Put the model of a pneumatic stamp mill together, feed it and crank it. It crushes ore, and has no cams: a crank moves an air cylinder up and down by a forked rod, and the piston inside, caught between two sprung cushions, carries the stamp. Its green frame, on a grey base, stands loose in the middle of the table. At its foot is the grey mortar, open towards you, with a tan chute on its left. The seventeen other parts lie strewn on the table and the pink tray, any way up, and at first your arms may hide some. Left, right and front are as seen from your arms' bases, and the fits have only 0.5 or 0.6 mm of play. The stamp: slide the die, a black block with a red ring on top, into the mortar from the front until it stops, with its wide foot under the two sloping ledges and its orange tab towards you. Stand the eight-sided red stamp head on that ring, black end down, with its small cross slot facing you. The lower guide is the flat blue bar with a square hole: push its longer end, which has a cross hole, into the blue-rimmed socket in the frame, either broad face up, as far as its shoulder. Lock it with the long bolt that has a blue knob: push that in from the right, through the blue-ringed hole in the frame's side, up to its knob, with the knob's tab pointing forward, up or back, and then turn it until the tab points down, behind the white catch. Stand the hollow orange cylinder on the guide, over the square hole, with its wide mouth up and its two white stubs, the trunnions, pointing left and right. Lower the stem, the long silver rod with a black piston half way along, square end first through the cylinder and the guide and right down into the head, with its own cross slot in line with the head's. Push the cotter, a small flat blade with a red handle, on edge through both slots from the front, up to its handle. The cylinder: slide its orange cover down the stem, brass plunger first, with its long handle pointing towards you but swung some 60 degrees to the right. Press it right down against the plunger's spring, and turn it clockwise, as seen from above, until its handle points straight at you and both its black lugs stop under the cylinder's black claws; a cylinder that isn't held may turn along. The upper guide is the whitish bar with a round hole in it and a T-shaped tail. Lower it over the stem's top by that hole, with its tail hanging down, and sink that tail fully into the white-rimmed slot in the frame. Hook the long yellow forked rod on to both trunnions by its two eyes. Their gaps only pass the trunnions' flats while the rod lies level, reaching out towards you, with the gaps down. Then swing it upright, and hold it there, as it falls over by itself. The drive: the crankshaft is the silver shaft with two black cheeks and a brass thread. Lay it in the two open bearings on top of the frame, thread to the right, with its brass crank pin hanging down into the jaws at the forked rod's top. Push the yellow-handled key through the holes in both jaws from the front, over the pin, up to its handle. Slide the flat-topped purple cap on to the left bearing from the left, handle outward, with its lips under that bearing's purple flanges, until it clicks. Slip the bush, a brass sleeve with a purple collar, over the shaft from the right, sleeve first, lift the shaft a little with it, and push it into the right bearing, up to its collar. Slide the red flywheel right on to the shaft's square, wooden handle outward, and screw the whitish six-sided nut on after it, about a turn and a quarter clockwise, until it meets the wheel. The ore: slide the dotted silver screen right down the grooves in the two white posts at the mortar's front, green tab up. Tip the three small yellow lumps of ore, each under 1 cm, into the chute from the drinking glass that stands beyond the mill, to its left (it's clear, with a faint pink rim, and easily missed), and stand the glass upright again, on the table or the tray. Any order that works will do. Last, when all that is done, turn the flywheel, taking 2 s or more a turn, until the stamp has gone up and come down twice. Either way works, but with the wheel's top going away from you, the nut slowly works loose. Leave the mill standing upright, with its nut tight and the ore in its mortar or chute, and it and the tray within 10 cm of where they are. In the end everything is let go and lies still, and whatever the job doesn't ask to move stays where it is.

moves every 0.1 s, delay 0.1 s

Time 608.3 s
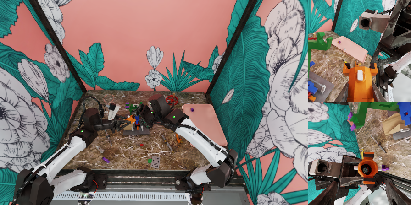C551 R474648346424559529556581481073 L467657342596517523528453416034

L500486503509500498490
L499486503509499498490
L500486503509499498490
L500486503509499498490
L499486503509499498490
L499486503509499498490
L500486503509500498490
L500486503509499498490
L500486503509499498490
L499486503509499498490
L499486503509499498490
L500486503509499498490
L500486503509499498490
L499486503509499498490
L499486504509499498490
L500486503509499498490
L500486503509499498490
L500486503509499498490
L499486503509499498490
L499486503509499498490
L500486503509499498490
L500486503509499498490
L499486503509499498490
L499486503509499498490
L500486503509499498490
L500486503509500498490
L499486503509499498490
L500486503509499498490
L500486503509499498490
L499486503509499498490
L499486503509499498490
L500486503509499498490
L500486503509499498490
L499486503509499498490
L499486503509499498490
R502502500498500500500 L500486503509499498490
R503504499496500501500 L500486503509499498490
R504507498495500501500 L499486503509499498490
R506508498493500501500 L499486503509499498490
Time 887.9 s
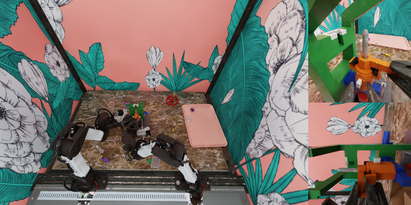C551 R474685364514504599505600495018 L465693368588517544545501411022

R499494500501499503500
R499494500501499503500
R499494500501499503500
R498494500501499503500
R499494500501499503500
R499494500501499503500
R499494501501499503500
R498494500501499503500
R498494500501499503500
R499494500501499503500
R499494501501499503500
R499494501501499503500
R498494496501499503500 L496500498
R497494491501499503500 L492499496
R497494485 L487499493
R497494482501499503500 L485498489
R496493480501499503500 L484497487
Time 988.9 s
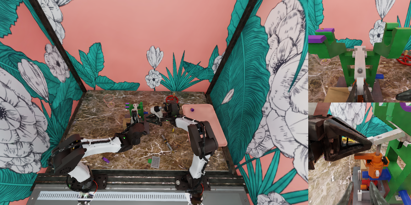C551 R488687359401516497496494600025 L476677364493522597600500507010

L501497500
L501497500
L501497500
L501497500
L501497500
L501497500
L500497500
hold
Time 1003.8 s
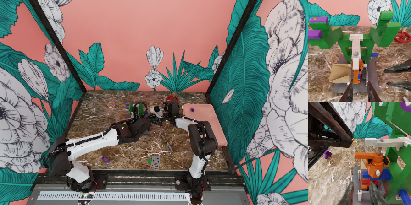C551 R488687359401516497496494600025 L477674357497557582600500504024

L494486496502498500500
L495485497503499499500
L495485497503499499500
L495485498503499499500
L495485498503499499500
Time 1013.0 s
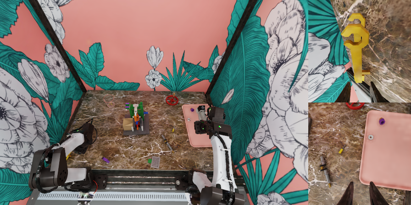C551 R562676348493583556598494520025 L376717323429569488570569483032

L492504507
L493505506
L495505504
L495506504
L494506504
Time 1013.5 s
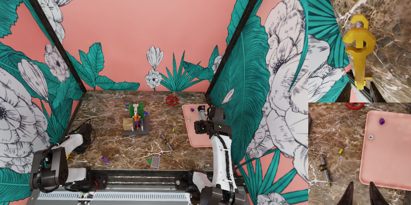C551 R562676348493582556598494520025 L374719324429569489570569484032

L495505504
L497503504
L499501505
L499501504
L499501504
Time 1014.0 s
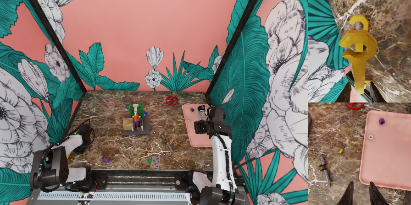C551 R562676348493582556598494520025 L372720324429569490570569483032

L499501504
L499501503
L499501503
L499500503
L499500503
L499500503
L499500503
L499500503
L499500503
L499500502
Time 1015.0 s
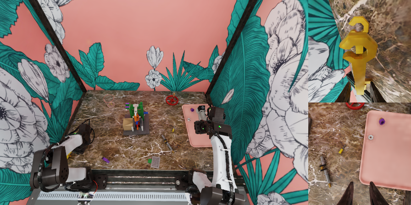C551 R562676348493582556598494520025 L372720324429569490570569483032

hold
hold
L500500501500500501468
L500500501500500500468
L500500501500500500487
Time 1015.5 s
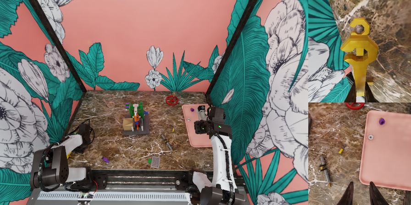C551 R562676348493582556598494520025 L372720324429569490570570484012

L500500500500500500490
L500500500500500500490
L500500500500500500490
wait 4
L500494500
L501487500
L501479500
L500471501
L499472502
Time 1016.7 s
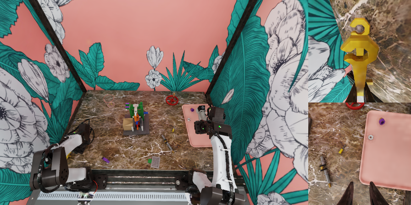C551 R562676348493582556598494520025 L372718324429570490570569483011

L500477501
L500486499
L500490499
L500491501
L500491503
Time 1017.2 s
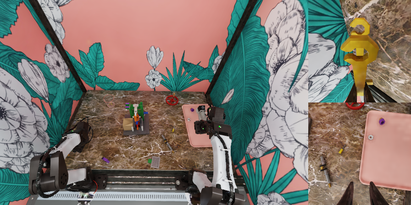C551 R562676348493582556598494520025 L372714324429570489570569482011

L499491503
L499491504
L499491504
L499491504
L499491504
L499491504
L499492504
L500494502
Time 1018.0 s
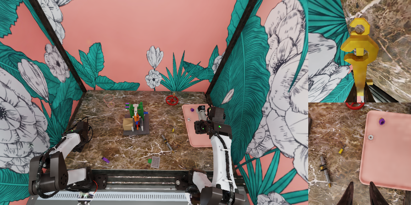C551 R562676348493582556598494520025 L372713324429570490570569483011

L500497500
hold
hold
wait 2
R497500501503497499500 L505497502501501498490
R494500502506495498500 L511495503501501496490
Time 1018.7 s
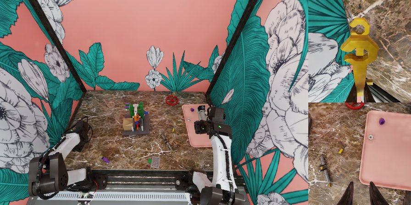C551 R562676348493582556598494520025 L372712324429570490570569483011

R489499501511491496500 L523489504501502489490
R484502499513488496500 L534486505500502483490
R480503498515485494500 L542485502498502478490
R479501500517483494500 L546487496496502475490
R483501503513486495500 L536495490494501480490
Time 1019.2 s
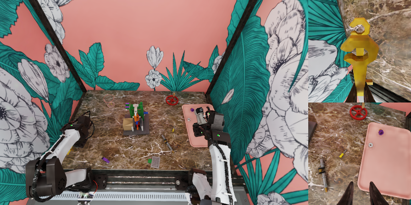C551 R559674346493573568595485526025 L381704329439579497579559482011

R483500504514486495500 L538496487492501479490
R481499504515485494500 L542495488491502477490
R484503503512487495500 L535496492493502481490
R483500502513486495500 L537495493492502480490
R482499503515486494500 L541495491491502478490
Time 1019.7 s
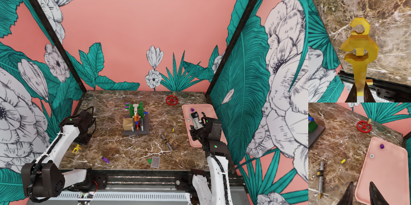C551 R553672345487560579589473535025 L394698329459591496589539477012

R483502503512487495500 L535496493492502482490
R482502502513486494500 L538493494492502480490
R482499502515486494500 L541493492491503478490
R484500501513488495500 L536494493492502481490
R483499501514487494500 L539492494493503479490
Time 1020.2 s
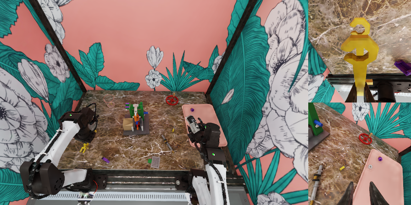C551 R549671344480547586582460541025 L406693329480598494594518472012

R482497502516486494500 L542491493492505478490
R484500502513488495500 L536493494492504481490
R483499500514487494500 L540491495492505479490
R481496500516486493500 L543490494492505477490
R484498500514488494500 L537491494493505480490
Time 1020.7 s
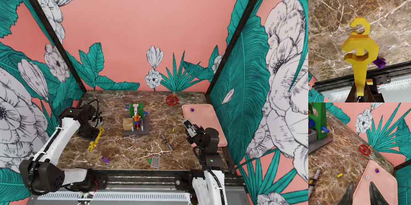C551 R544670343472533590574447543025 L417687330501600491595497468012

R483498500515487494500 L540489495493505479490
R482497500516486493500 L544488495492506477490
R484499499513488494500 L538490496493505480490
R482497498515487494500 L541488496493505478490
R481496498517486493500 L544485495493505476490
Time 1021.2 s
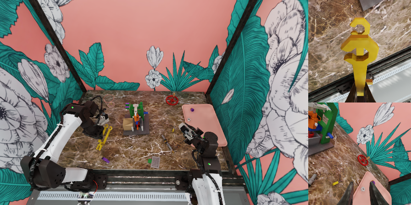C551 R540669342462521590564435542025 L429682330522597488590475464012

R484499498514488494500 L539487496494505479490
R483498498514487494500 L542486499495504477490
R482496498516487494500 L544484501495503476490
R484498498514488494500 L540485503496502478490
R483499497515487494500 L544483503496503476490
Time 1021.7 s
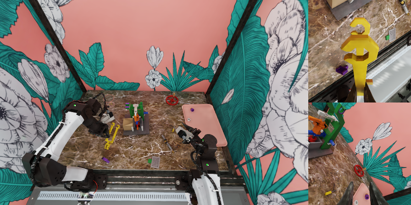C551 R536668341452509587554425537025 L440676330541590484581456461012

R481498497517486493500 L548481503496503474490
R484501498513488494500 L541483503496503477490
R483501498514488494500 L544481504496504476490
R482499497516487493500 L546478504496504474490
R484502497514488494500 L541481503496504477490
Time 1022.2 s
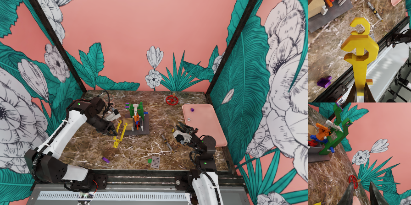C551 R531666340441498581544415530025 L452671331558579480569439460012

R483501496515487493500 L543482502494504475490
R481500495518486493500 L546482501493504473490
R479499493521484492500 L553481500492505469490
R477499492522483491500 L555481499491506468490
R477495490524483491500 L553479499492506468490
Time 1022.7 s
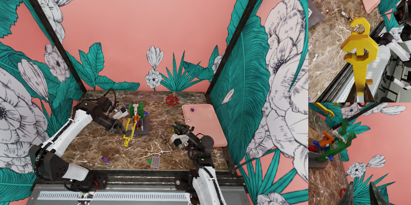C551 R525666340428489569533408520025 L465666331574562474550423460012

R477494489525483491500 L550474500494506468490
R478492489526483491500 L544470499496506469490
R478490489526484491500 L538468498498506471490
R478491487527483491500 L531470497498506474490
R478490486527483491500 L525472496499506477490
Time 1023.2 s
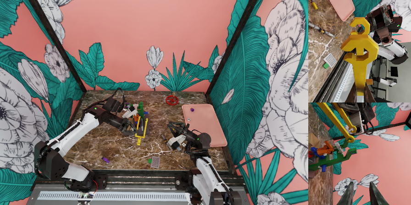C551 R518665339415482549522402501025 L480661331587538469526411463012

R479490487528483492500 L518476496500506481490
R479491487527484492500 L513480495500506485490
R480492486526484492500 L508483495501505488490
R482493486523486492500 L504486494501505490490
R488497490517490494500 L502489493502505491490
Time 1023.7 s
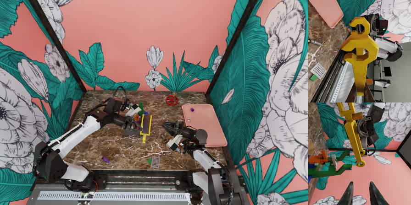C551 R511663337405480525514404477025 L485657332591527468515408464012

R490501492513491495500 L501490494502505492490
R490504495510492495500 L501491494502505493490
R490504497508493496500 L501492494502505493490
R491503497507494497500 L501492495502505493490
R492505498506494497500 L501493496502504494490
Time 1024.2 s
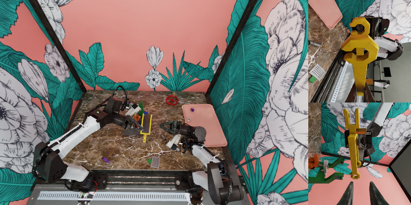C551 R508661335402482511512409461025 L485656333591526469514408464012

R493505499504495497500 L502494497502505494490
R494504499503496497500 L503495499501505495490
R496505500501497498500 L502495499501504495490
R497507501 L502495499501504495490
R497507501497499499500 L502495498501505495490
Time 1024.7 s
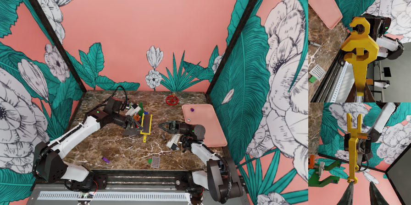C551 R507661335401484505512412455025 L485656333591526469514408464012

R497506501 L503495498501505495490
R497506501 L503495498501505495490
R497505501497500500500 L503495498501505495490
R498505502497500500500 L502495498501504495490
R498505502497500500500 L502495498501504494490
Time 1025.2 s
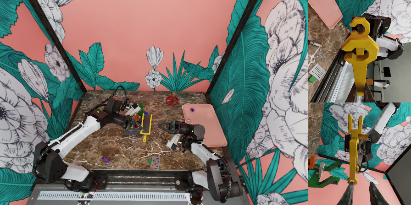C551 R506661335401485504512412454025 L485656333591526469514407465012

R498505502497500500500 L502495498501504494490
R498506502496500500500 L502495498501504494490
R498506502496500500500 L502496498502505495490
R498505502496500500500 L502496497502505495490
R498505502496500500500 L502496497502505495490
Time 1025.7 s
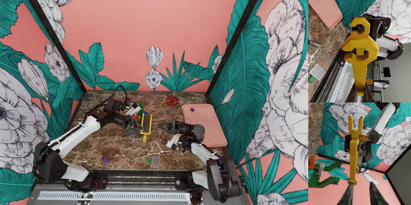C551 R506661335401484504512412454025 L485656333591526469514407465012

R499505502496500500500 L503495498501505494490
R499505502497500500500 L502495498501504494490
R499505502497500500500 L502495498501504494490
R499505502497500500500 L503495498501504494490
R499505502496500500500 L503495497502505494490
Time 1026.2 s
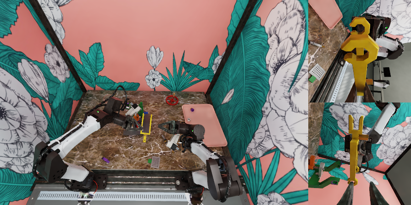C551 R506661335401484504512412454025 L485656333591526469514407465012

R499505502496500499500 L502496497502505495490
R499505502496500499500 L502496498502505495490
R499504502496500499500 L502496498501505495490
R499503501 L502495498501504495490
R499503501 L502495498501504494490
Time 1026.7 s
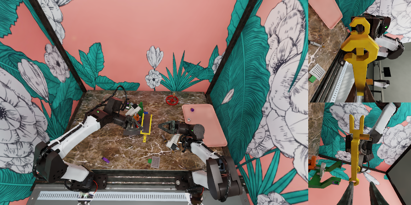C551 R506662335401485504512411456025 L485656333591526468514407465012

R499502500 L502495498501504494490
R499502500 L503495498502505494490
R499502500 L503495497502505494490
R499502500 L502495497502505494490
R499502500 L502495498502505494490
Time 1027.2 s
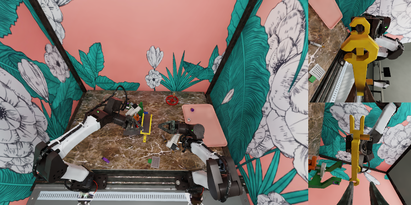C551 R506662335401485504512411456025 L485656333591526469514407465012

R499502500 L502496498502505494490
R499502500 L502495497502505494490
L502495497502505495490
L502495497501505495490
L502495497501505494490
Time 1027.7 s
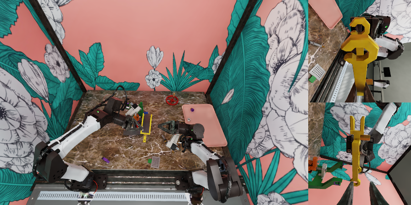C551 R506662335401485504511410457025 L485656333591526469514407465012

L503495498501504494490
L502496498501504495490
L502497498501503496490
L501498499501502497490
L501499499501502498490
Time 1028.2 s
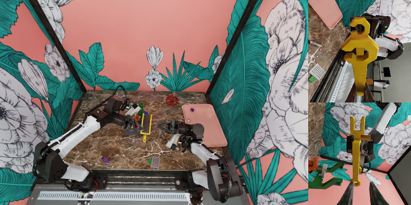C551 R506662335401486504511410457025 L485656333591526469514407465012

L501500499501501499490
hold
hold
L501498498501502498490
L501497498501502497490
L501497498501502497490
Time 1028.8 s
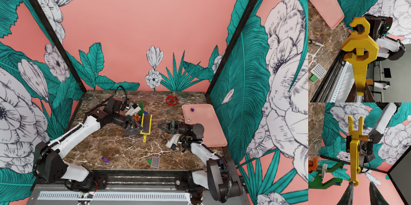C551 R506662335401486504511410457025 L485657333591527470516407466012

L501497498501502497490
L501497498501502497490
L501497498501502497490
L501497498501502497490
L501497498501502497490
L501497498501502497490
L501497498501502497490
L501497498501502497490
L500498498501502498490
L500499497
L500499497
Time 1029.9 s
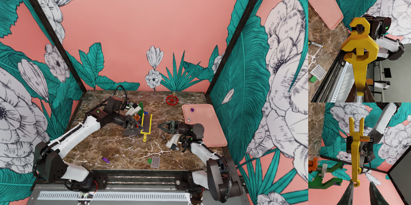C551 R506662335401486504511410457025 L485656333592526470515408465012

L500499497
R500503502500499502500 L500500497
R499505504499498503500 L500500497
R499506504498498503500 L500499497
R499505503498498504500 L500499497
R498503501499499502500 L500499497
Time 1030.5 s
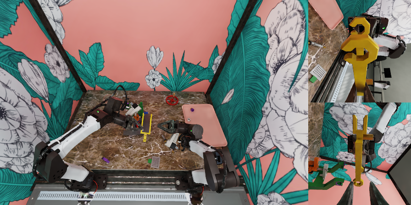C551 R506663336401484503514410458025 L485656333592526470515408465012

R498504501 L500500497
R499505503 L500499497
R500504502 L500500497
R500504503497500500500 L500500498
R500504503497500500500 L500500498
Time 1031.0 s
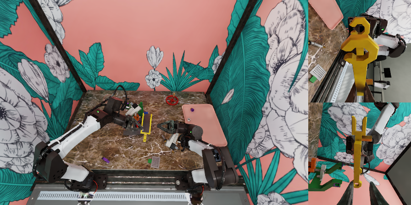C551 R505663336402482501515411456025 L485656333592526469515408465012

R500505503497500500500 L500500498
R500505503496500500500 L500500498
R500505503496500500500 L500500498
R500505503496500500500 L500500498
R500505503497500500500
R500505503497500500500
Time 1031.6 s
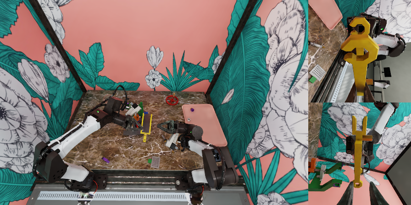C551 R505663336402482501515411457025 L485656333591526469514408464012

R500504503
R500504502
R500504502
R500504502
R500503502
R500503502
R500503502
R500503502
R500502501
R500501500500500500500
R500500500
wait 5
R497500500
R493500500500500501500
R489500501499500502500
R489499502
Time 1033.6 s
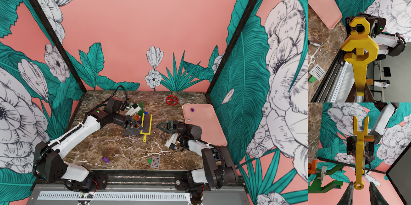C551 R504664336402482501516411458025 L485656333591526468514408464012

R492500504
R493500505499501501500
R493499505
R491499505499500501500
R491499506
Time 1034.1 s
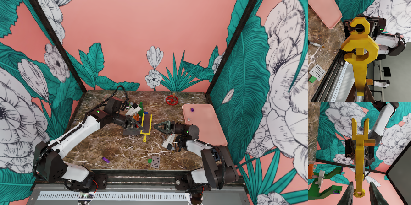C551 R500664335402480500518411459025 L485656333591526468514408464012

R492498506500501502500
R495497506
R497496505
R499495504
R499494503
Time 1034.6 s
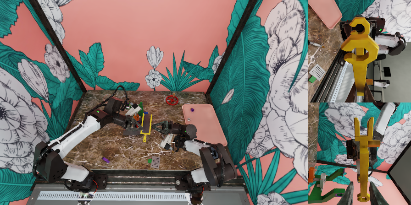C551 R498665336402480501519410462025 L485656333591526468514408464012

R499494503
R499495502
R499495502
R500495502
R500495502
R500495502
R500495502
R500495502
R500495502
R500497502
hold
